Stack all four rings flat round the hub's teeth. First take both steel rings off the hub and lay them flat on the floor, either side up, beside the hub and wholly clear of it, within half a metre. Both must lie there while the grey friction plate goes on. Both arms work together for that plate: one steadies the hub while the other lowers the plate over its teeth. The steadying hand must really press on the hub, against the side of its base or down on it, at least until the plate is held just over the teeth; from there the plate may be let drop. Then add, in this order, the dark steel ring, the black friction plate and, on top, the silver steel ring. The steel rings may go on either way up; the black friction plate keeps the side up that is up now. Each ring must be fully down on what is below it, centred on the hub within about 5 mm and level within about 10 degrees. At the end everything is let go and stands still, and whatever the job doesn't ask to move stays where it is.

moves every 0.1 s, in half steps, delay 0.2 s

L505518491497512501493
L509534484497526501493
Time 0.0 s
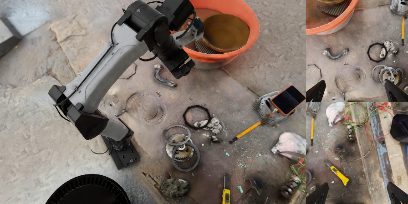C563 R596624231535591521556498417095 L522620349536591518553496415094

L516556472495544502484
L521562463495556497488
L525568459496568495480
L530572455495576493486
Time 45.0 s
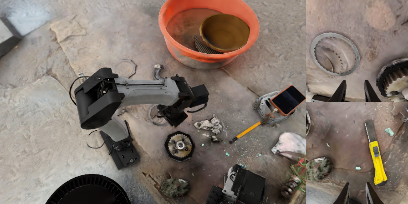C563 R551672253504599510589501455027 L517683326493600496571502429030

L520542497492498491500
L521542496495502493500
L518536496495504493500
L517522498497504494500
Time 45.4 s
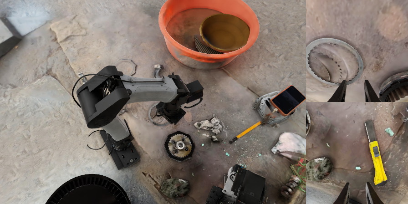C563 R551672253504599510589501455027 L518689327495600492574498433030

L514510496497504494500
L510504494497502494500
L506502494496502495500
L502502492
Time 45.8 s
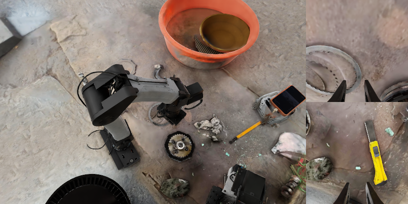C563 R551672252504599510589501455027 L519692327497600492574497432030

L502502492
L502502492
L501500494
hold
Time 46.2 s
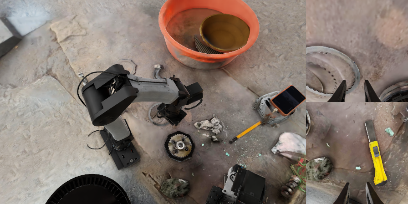C563 R551672252504599510589501455027 L519692327498600491574495432030

hold
hold
hold
L502504501
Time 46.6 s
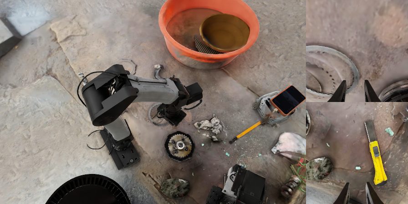C563 R551672252504599510589501455027 L519692326498599490573494432030

L502512501502500497500
L502518501
L502520501
L506514501
L508510502
L503508502
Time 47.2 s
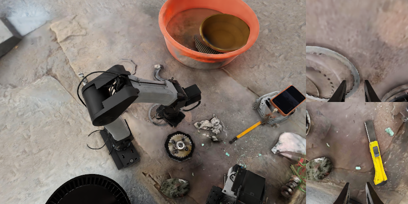C563 R551672252504599510589501455027 L519695326500600491573494432030

L503508502
L502508501500500500470
L500506500499500502470
L501506498497500501488
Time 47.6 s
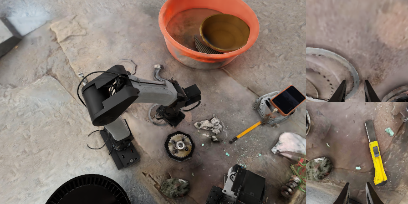C563 R551672252504599510589501455027 L519695326500600491573494432012

L501504498497500501491
L501494498497500501491
L501484498497500501491
L501458498
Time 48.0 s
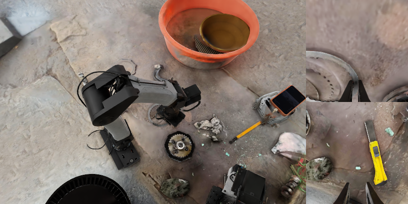C563 R551672252504599510589501455027 L519695326500600491573494432010

L503432499
L509418492499498497491
L513418477498496495491
L518430448495492497491
L525438420492490498491
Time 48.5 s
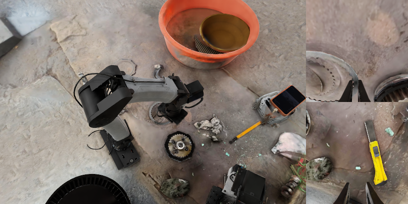C563 R551672252504599510589501455027 L522686326503600491573491432010

L537446402490484494491
L547448393490480490491
L550456395490476490491
L553462399490474490491
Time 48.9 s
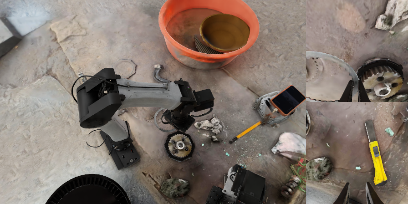C563 R551672252504599510589501455027 L528680311505599486572487432010

L547476417492474491491
L544488431493476492491
L535498455495478493491
L530498471496482491491
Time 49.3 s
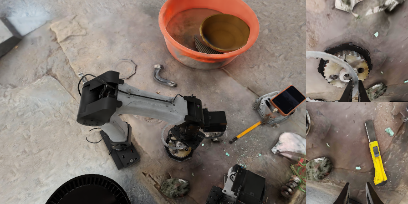C563 R551672252504599510589501455027 L534678296509598482576481437010

L524494486498486492491
L517492494498492495491
L509492496501494498491
L505492498
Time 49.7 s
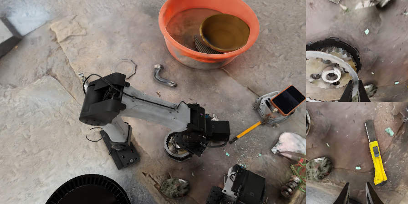C563 R551672252504599510589501455027 L537679293513597481579478442010

L505490498
L505490498
L505490498
L504490500
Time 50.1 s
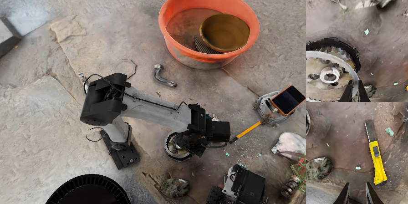C563 R551672252504599510589501455027 L537679292513597481580478443010

L503492502
L498496503
L496500502
L496502502
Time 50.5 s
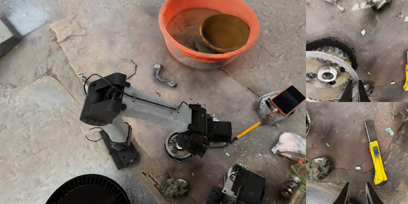C563 R551672252504599510589501455027 L538678292514597481580477444010

hold
hold
hold
hold
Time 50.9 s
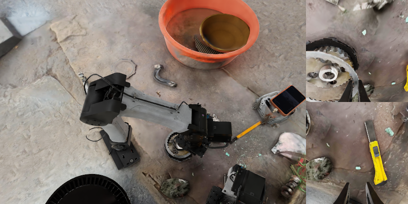C563 R551672252504599510589501455027 L538678292513597482580478444010

L499512502
L499526502
L499536502
L497542501
L503534499
L507526499
L509516496
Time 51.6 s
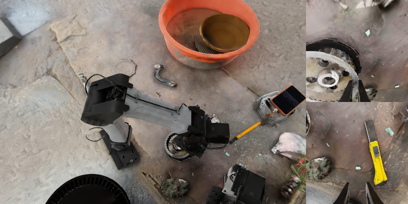C563 R551672252504599510589501455027 L537682293512598482580479444010

L507512495
L507510495
L506508497
L506506497
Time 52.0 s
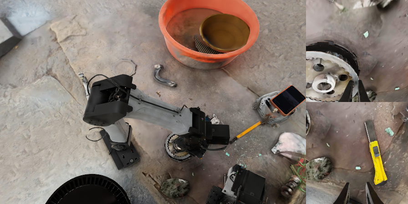C563 R551672252504599510589501455027 L538683292513597482580478443010

L508502498
L508502498
L508502498
L508502498
L508502498
L507500499
L505500498
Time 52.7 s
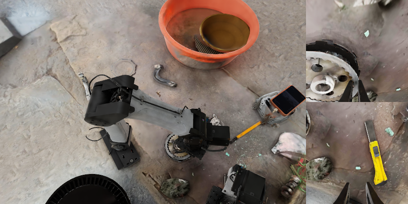C563 R551672252504599510589501455027 L538684292513598482580479444010

L504498500
hold
hold
hold
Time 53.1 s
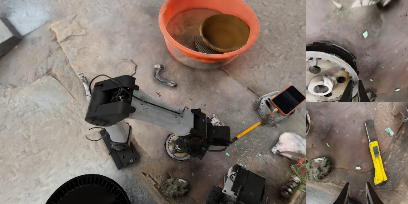C563 R551672252504599510589501455027 L539684291514597482580478444010

hold
hold
L500500500500500500514
L500500500500500500511
L500500500500500500509
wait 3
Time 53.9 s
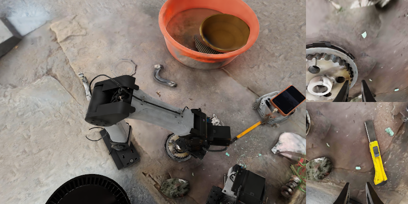C563 R551672252504599510589501455027 L539684291514597482580478444021

L497496501
L497490501
L497466501500500500507
L497442501502500501507
L490420501502500501522
L480408503502500501518
L463414504501500503524
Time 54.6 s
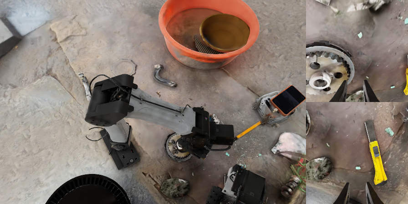C563 R551672252504599510589501455027 L541677291515597482579477444035

L453424506501500507515
L456456505501500510509
L466478504501500510500
L473494503501500507500
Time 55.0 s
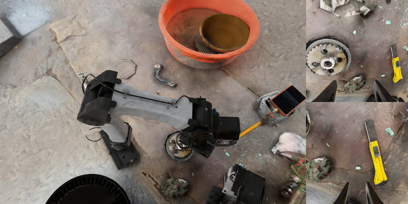C563 R551672252504599510589501455027 L539665292517597482579476444059

L480496503
L486494501
L487494502
L490496501
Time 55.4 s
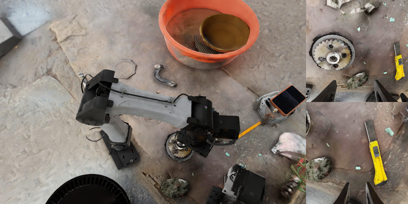C563 R551672252504599510589501455027 L537665292514597482580478444060

L493498501
L496500500
L497502501
L497504501
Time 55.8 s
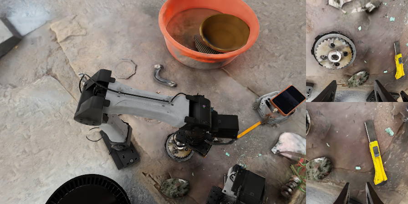C563 R551672252504599510589501455027 L536663292514597482580478444060

hold
hold
hold
hold
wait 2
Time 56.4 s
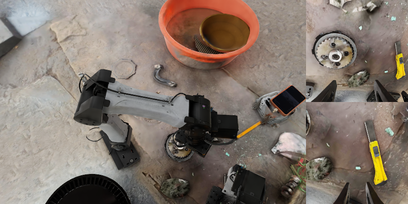C563 R551672252504599510589501455027 L536664292513597482580479444060

hold
hold
hold
hold
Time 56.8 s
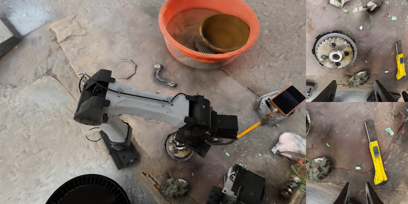C563 R551672252504599510589501455027 L536664292513597482580479444060

hold
hold
hold
hold
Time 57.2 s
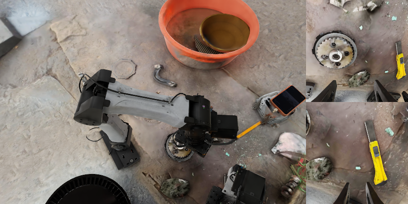C563 R551672252504599510589501455027 L536664292513597482580479444060

hold
hold
hold
hold
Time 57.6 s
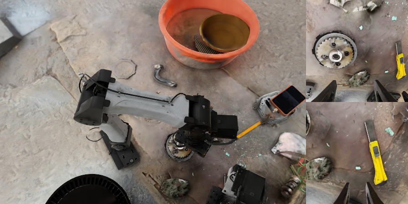C563 R551672252504599510589501455027 L536664292513597482580479444060

done
